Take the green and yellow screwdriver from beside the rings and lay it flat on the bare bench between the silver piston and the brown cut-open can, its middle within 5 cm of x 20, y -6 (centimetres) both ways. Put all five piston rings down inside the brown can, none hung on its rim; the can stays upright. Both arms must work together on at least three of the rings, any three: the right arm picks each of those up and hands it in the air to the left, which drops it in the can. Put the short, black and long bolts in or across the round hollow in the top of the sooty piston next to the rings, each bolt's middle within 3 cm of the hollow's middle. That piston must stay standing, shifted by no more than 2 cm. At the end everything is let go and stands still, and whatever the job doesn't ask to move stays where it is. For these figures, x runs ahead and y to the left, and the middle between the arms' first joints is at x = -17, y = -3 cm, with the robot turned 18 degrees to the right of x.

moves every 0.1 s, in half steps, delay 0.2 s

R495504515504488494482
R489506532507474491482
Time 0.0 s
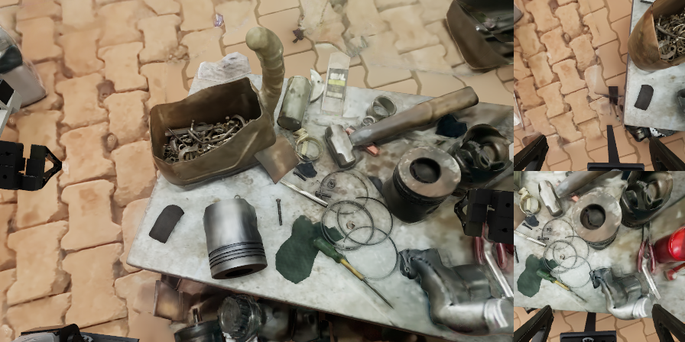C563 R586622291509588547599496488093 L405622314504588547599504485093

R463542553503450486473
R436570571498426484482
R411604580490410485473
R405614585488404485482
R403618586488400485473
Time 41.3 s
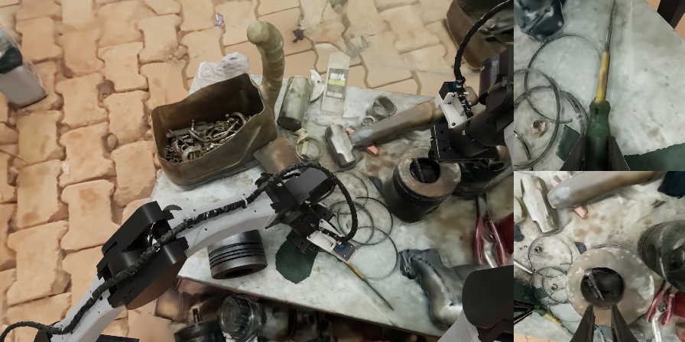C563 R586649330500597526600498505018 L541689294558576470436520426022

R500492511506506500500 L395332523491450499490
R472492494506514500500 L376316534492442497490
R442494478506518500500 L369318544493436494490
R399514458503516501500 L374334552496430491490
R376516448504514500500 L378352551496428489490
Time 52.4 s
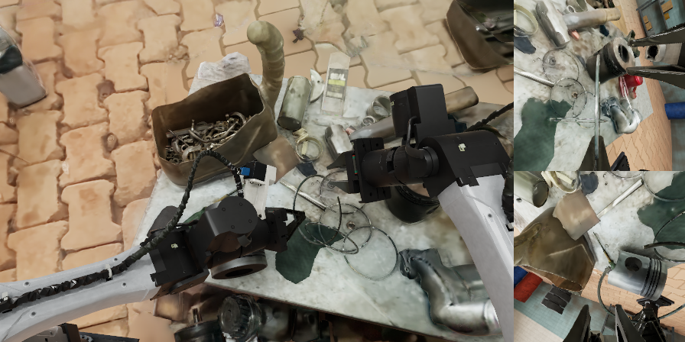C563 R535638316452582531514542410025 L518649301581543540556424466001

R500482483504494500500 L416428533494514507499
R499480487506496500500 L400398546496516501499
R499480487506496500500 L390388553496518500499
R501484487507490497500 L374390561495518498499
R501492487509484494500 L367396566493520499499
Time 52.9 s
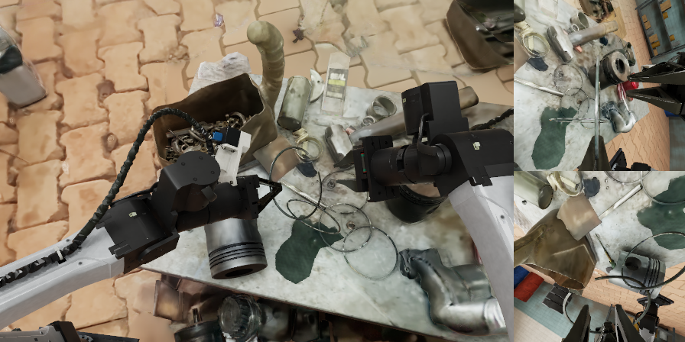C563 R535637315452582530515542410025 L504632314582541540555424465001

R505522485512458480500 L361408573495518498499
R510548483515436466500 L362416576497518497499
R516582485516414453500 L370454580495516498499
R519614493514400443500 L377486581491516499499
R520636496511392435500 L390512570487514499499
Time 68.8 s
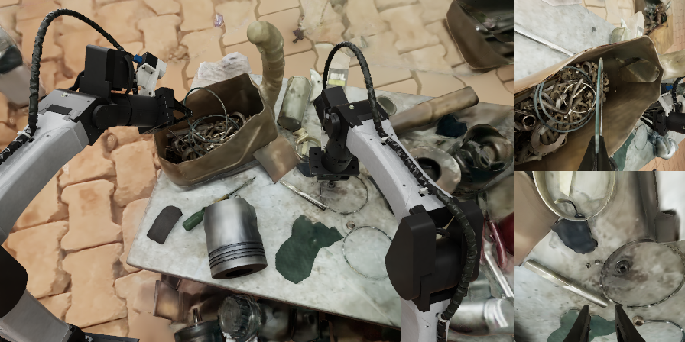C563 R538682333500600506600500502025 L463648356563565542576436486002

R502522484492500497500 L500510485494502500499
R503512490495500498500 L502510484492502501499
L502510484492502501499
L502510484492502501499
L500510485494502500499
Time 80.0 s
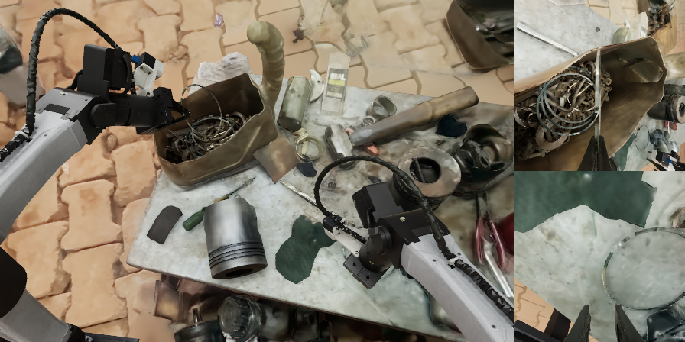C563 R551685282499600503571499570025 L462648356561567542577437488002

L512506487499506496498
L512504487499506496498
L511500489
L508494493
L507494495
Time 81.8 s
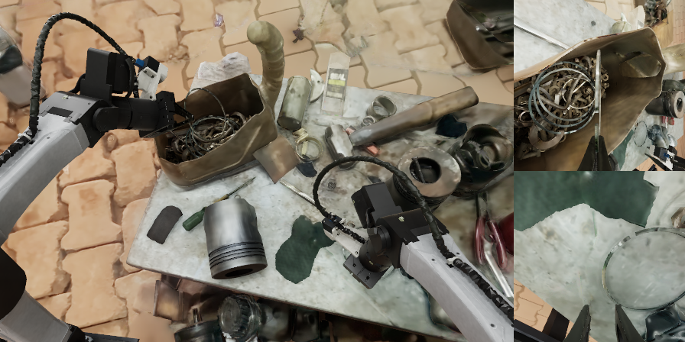C563 R552685282500600502571499571025 L464649354564566540575436486002

R498508522508494503500 L500500500498498501528
R500528522507494501500 L498500501498498501520
R502544516505496502500
R504550505 L499502498
R503542503503500501500 L499502496
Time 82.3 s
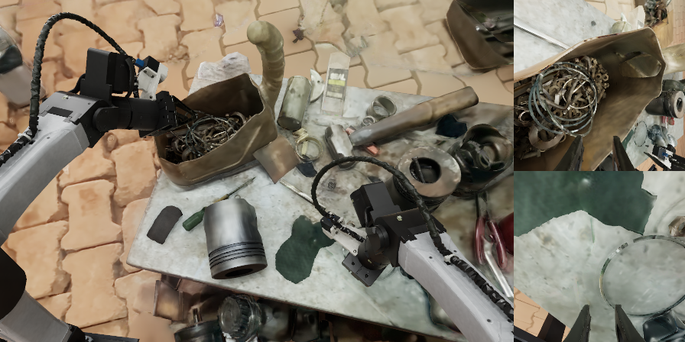C563 R551688283499600503569498573025 L464649354564566540575436486029

R503532507 L495490487492498501500
R502528510 L491478478490496502500
R503528503503500501500 L510434470503494492506
R504526499 L529390469522490485506
R504518499500500500500 L562406434524492480507
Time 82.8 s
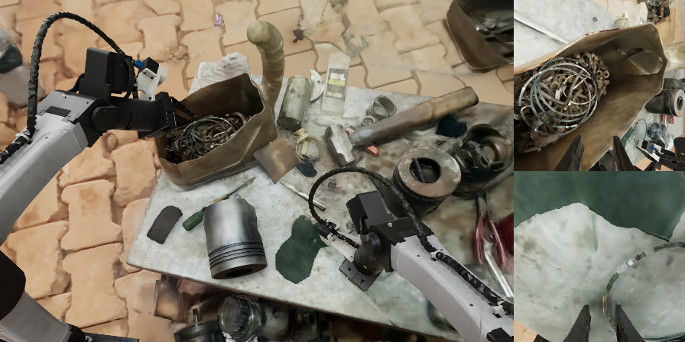C563 R552695281499600502568499573025 L463647352564567538575435488031

R505518496 L587450405522494478500
R504518494 L597500388512494480506
R504518494 L598518394510492481500
R504518494497502499474 L595510404513490478505
R507518495498502501474 L595498408518488476500
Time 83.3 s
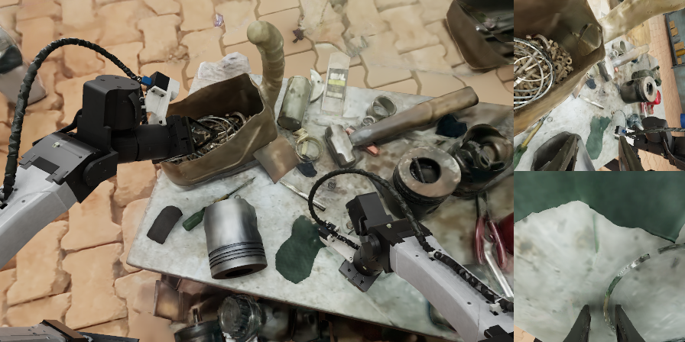C563 R552695282500600503568498573018 L483638325573554542566429477041

R504518494498502501490 L598488405519488473500
R505518491 L602486404519490471500
R506518489 L598504416513494478500
R506518487495500498500 L594522428507500484500
R510504470488502496498 L565526470503496492500
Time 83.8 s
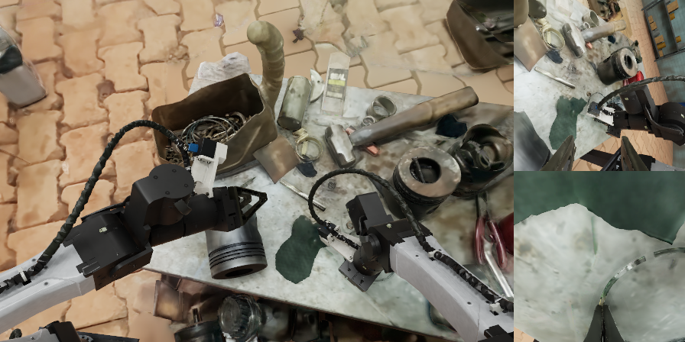C563 R552695282499600503568498573003 L503640300581543540556425467043

R512490454479502496498 L541534501499492498500
R487456479487522510498 L516528519500488500500
R462420502492542523498 L508518520500490500500
R421400544502572542498 L505514517500490500500
R387390579510596558498 L502516516498492501500
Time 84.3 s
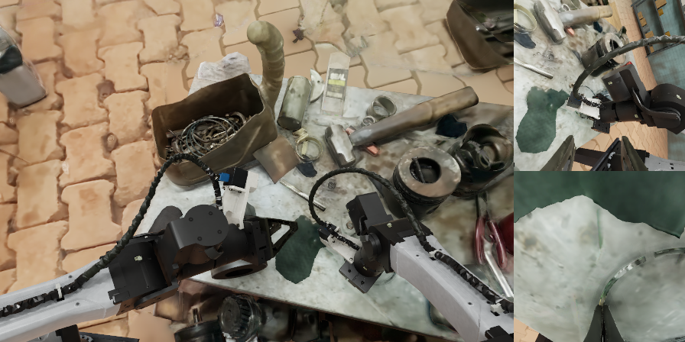C563 R551693280497600498572503569003 L512642294583540539553423464043

R371394586511606566498 L502516516498492501500
R363398583509606572498 L502518516499492503500
R384406561497604562498 L503516512499494503500
R409408543484600556498 L501510508
R445398550473608552498 L500502504
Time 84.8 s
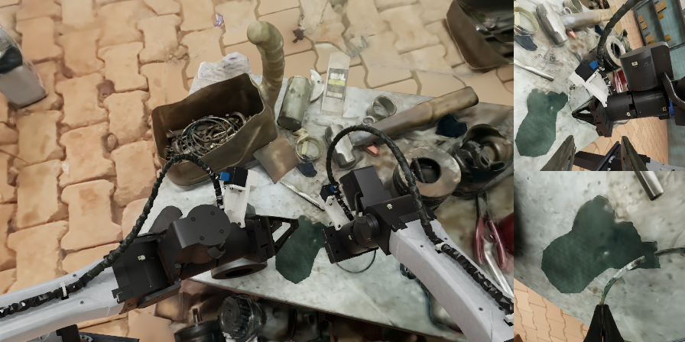C563 R530678294469594511594529515003 L512644296582541541555424466043

R467390558466614550498
R484382567462620550498
R496388566457624549498
R500398560453622549498
R503406557448620549498
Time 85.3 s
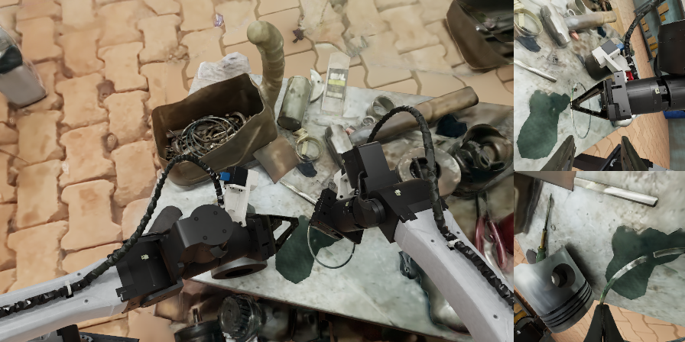C563 R526661306456587521570548447003 L512644296581540542555424466043

R503410555459600542498
R503412555472582537498
R500432537484552526498
R499450524492532518498
R499468513496518512498
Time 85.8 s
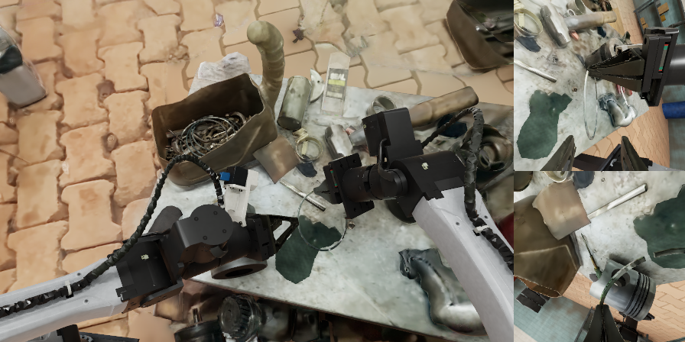C563 R528649315453583528524543413003 L512644296581540542555424466043

R499474509499510509498
R500474511503506507498
R500472511505504507498
R498472512507504506498
R498472512507504506498
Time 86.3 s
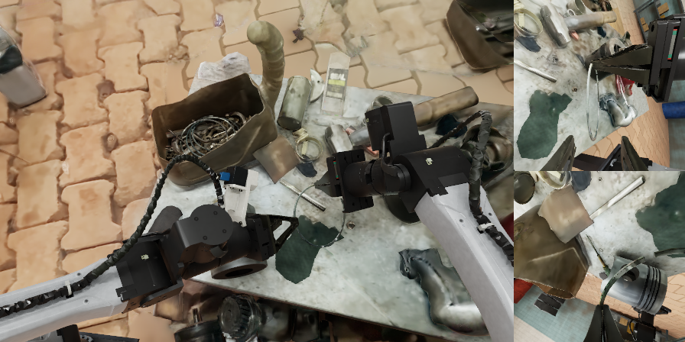C563 R528649315452583527519540411003 L512644296581540542555424466043

R497474510506502504498
R499480507506502504498
R500488504
R500496500
R500496500
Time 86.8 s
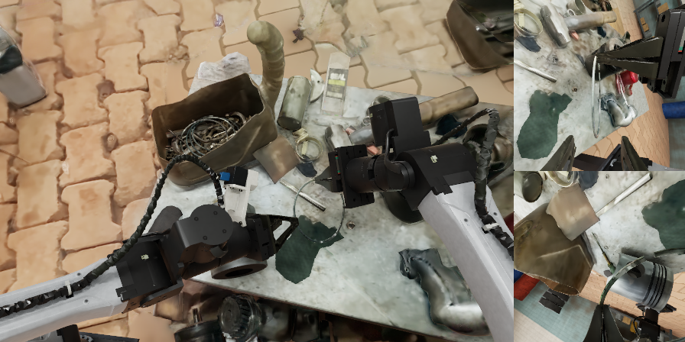C563 R528646316451582530517542411003 L512644296581540542555424466043

hold
hold
hold
hold
hold
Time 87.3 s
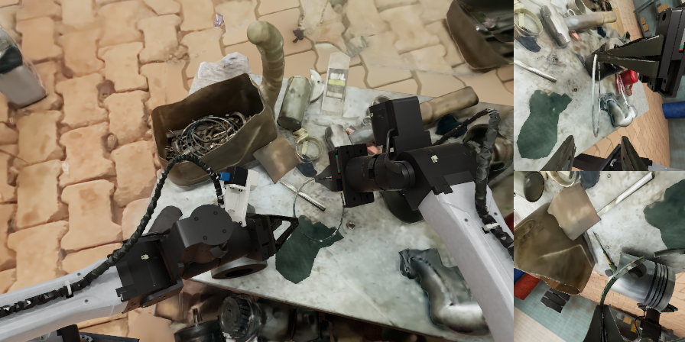C563 R527646317451581530516543411003 L512644296581540542555424466043

hold
hold
hold
hold
hold
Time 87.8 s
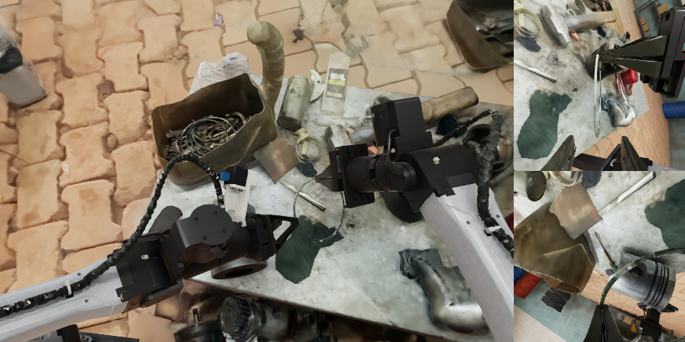C563 R528645316450581531516544411003 L512644296581540542555424466043

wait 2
L516502509501500497500
L533502517502500495500
L544512523503500497491
L549508526503500497491
L536490520504500494482
L525478514505500491487
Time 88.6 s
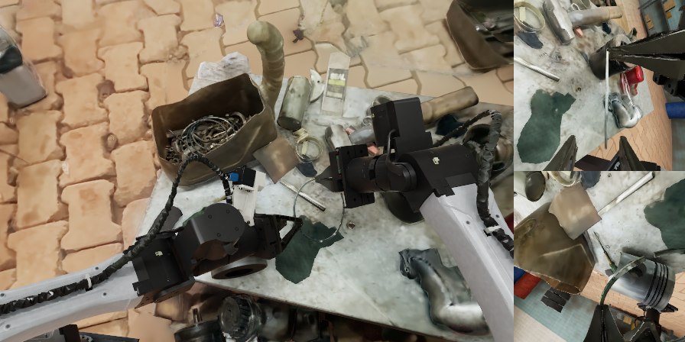C563 R528645316450581531516544411003 L516650298580544541558425468035

L514470507504500490470
L511472506505500491477
L507482506504500494492
L503488507
R501502497499498498524 L503488507
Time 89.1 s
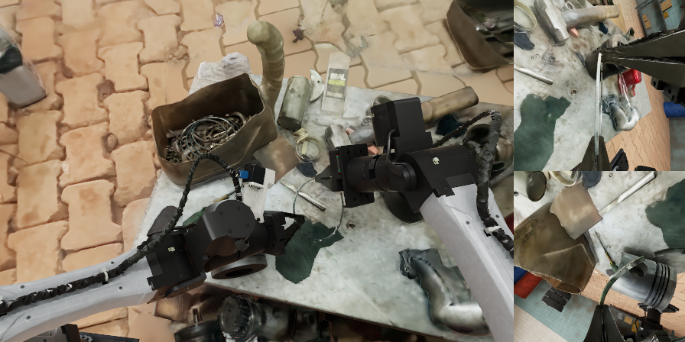C563 R527645317450581531516544412003 L519649299581542540556424467002

R501502497499500498524 L503488507
R504504488495498498517 L503488507
R504504479492496497500 L504488505
R518482476495496498500 L503492501
R528458478 L502498499500500500499
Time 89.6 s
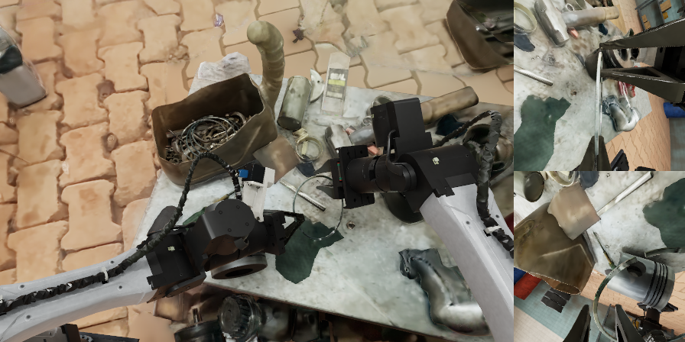C563 R528646315451582529517541411025 L519648299582541541555424466002

R532448468502498499500 L490508497495504509499
R531448458 L479520496490506517499
R527464427 L454494520485508523499
R526476408 L436462540483508522499
R529490389 L421420562483506517499
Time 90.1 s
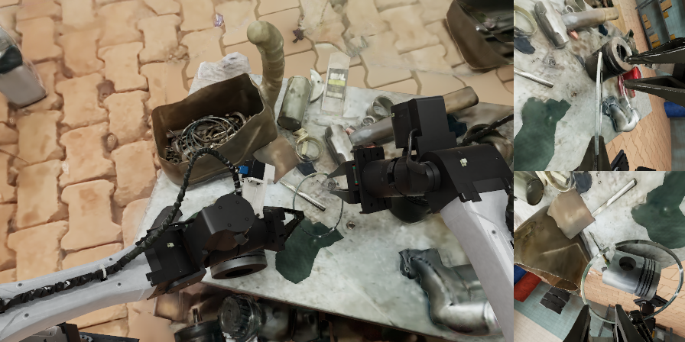C563 R534638307451582530516542411025 L516647303579546540559426468002

R529494385496494501500 L415396562484506515499
R527494401498496501500 L409402558486510514499
R524494415498498501500 L407420554486512514499
R514498443500498500500 L390476554480510521499
R508500467 L382522556474508526499
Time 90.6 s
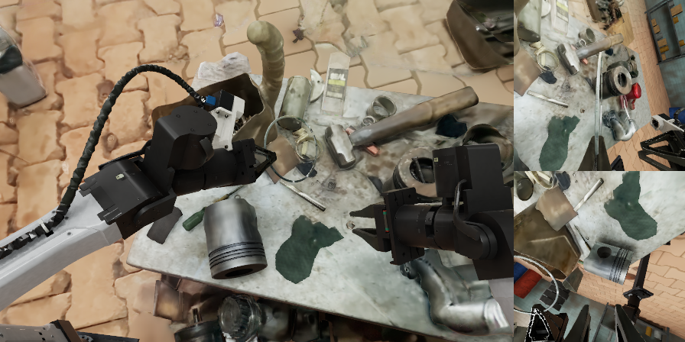C563 R540635289451582531516544411025 L501623324577547543561427470002

R501504487 L373558555467506530499
R501508497 L371564554465506531499
R500508500 L383540568477504522499
R498506501 L395516583488500513499
R498506501 L433536565496502506499
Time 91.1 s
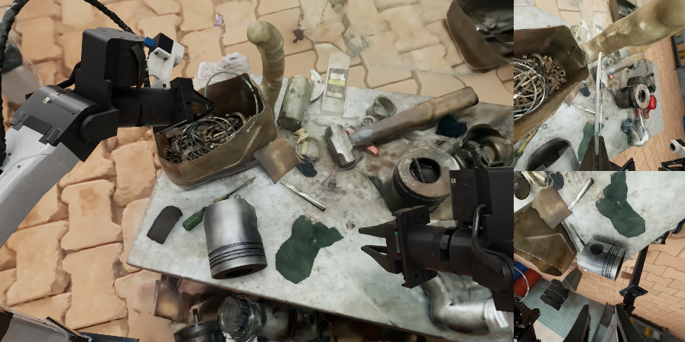C563 R541635284452582532516544412025 L471623348565561545573435482002

R498506501 L467562546500502500499
R498506501 L497602508493506499499
R499504503 L513624490488510498499
L513610480488508498499
L512584476490508497499
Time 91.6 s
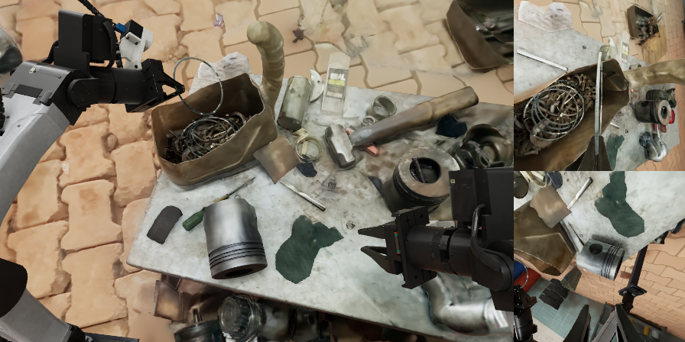C563 R541635284451581531517544412025 L462637357562565545576437486002

L513546480494506496499
L512522480496506495499
L510510483496506495499
L508508482497504497499
L508508482495504498499
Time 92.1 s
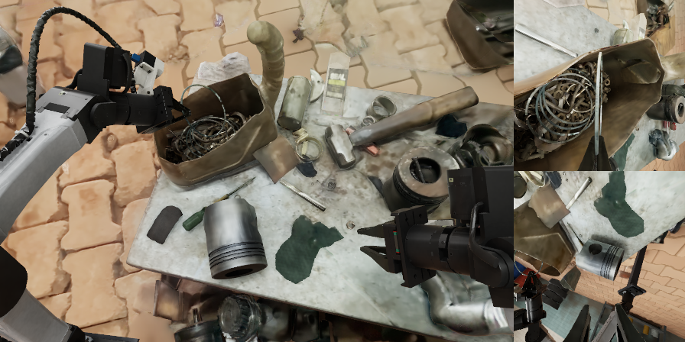C563 R541636285451582530517543411025 L462647356562566542576437487002

L508508482495504498499
L507508480495504498499
L507508480495504498499
L508508482495504498499
L506504483495502498499
L504504483493502499499
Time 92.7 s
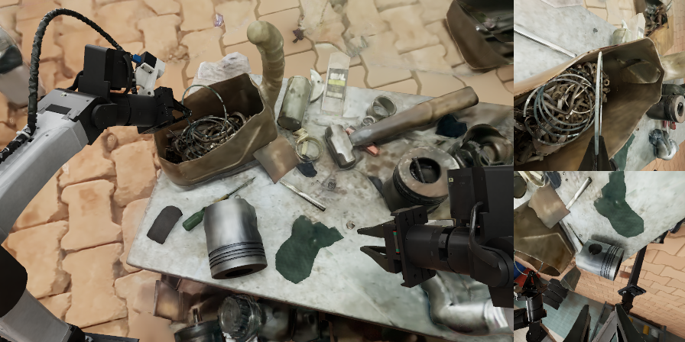C563 R541636285451582530517543411025 L463648356563565542576436486002

L505502485
L503494490
L502490495
L501490497
L500492500
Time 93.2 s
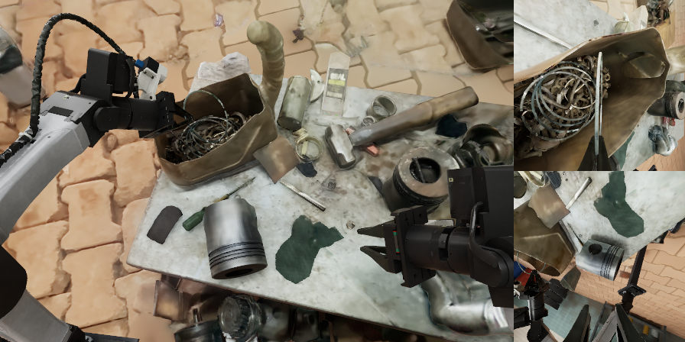C563 R541636285451582530517543411025 L463649354563567539576436487002

L501496502
hold
hold
hold
hold
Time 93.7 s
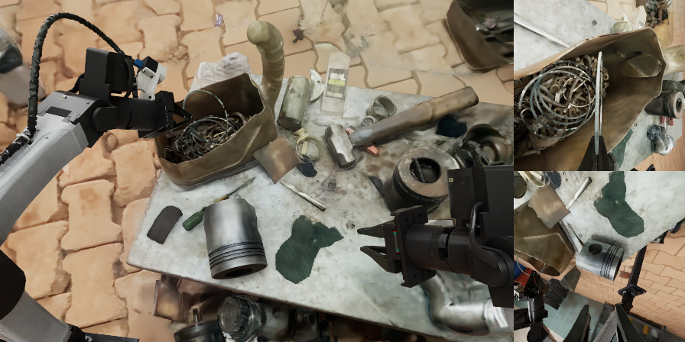C563 R541635285451582530517543411025 L463649353564566539575435488002

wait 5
L499500503503500501529
L501500504503500501529
L499500503503500501520
L499498503
L498500501501500502500
L497502499
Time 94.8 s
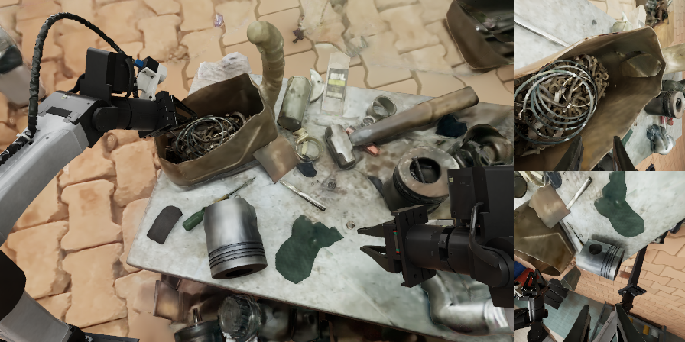C563 R541635285451582530517543411025 L463649353564566539575435487029

L491494482493502503500
L486486465485502506500
L471444438491504504500
L457406418500504500500
L443404400506502498500
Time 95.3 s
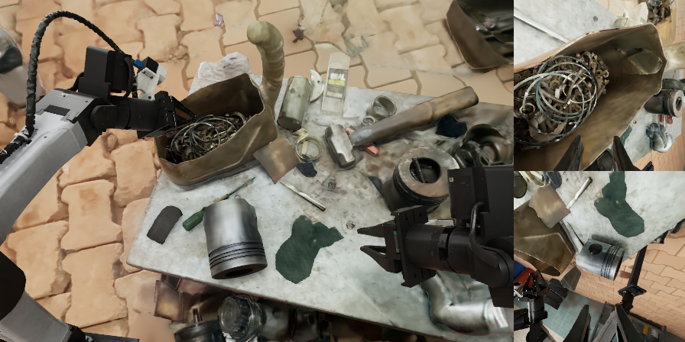C563 R541635285451582530517543411025 L463647351563569537576436490029

L436424394506500498500
L448476419
L467518451491500504500
L486538480486502503500
L490544491486500503500
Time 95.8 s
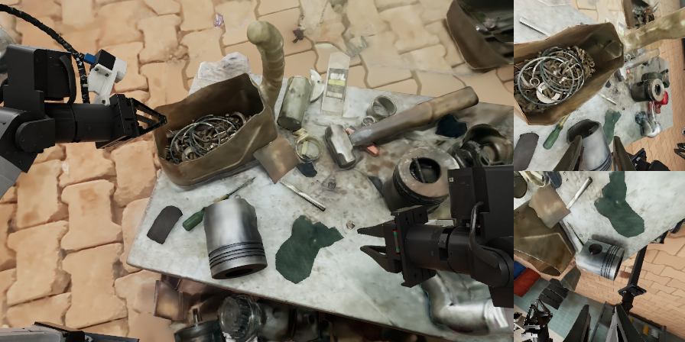C563 R541635285451582530517543411025 L454626335565562544574435483029

L491534493488500503500
L490530496490500502500
L490528497490500502500
L492528497490500502500
L494526496493500503500
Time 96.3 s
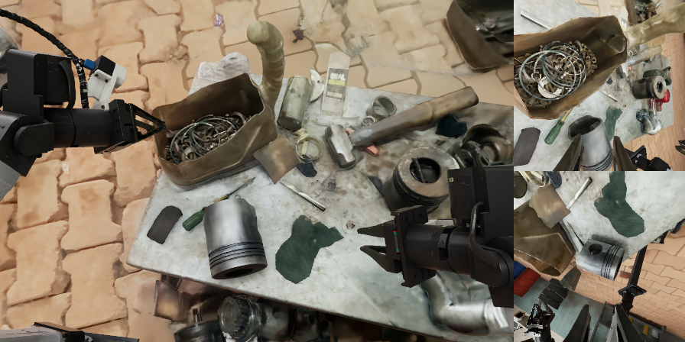C563 R541635285451582530517543411025 L454629334564564542575435485029

L497520497494502502500
L498512501
L499506503
L501504504
hold
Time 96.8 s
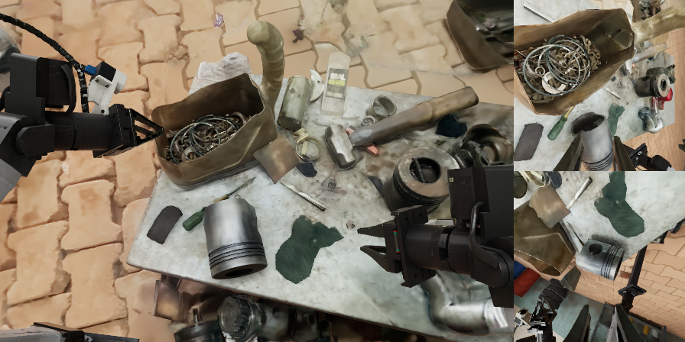C563 R541635285451582530517543411025 L453632333564566539575436486029

hold
hold
hold
hold
hold
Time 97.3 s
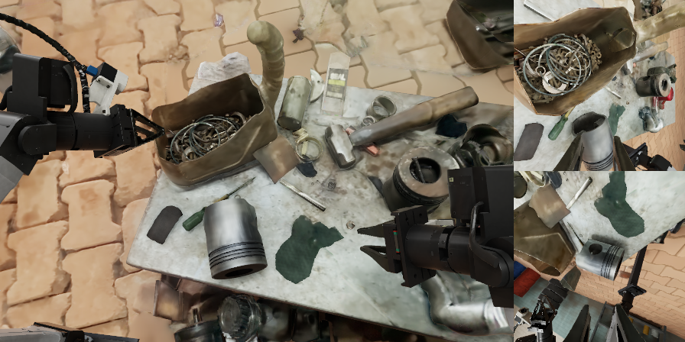C563 R541635285451582530517543411025 L453632333564566539575436486029

hold
hold
hold
hold
hold
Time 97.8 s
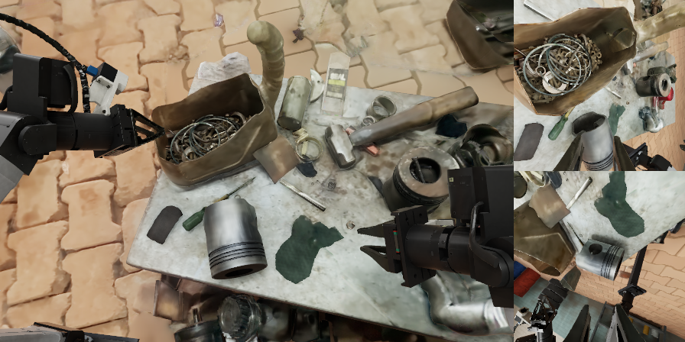C563 R541635285451582530517543411025 L453632333564566539575436486029

hold
hold
hold
hold
hold
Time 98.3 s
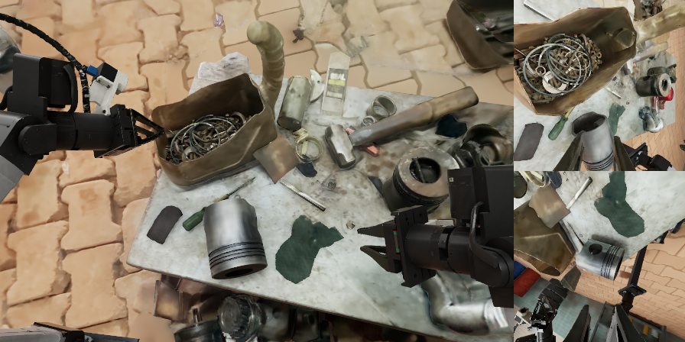C563 R541635285451582530517543411025 L453632333564566539575436486029

done
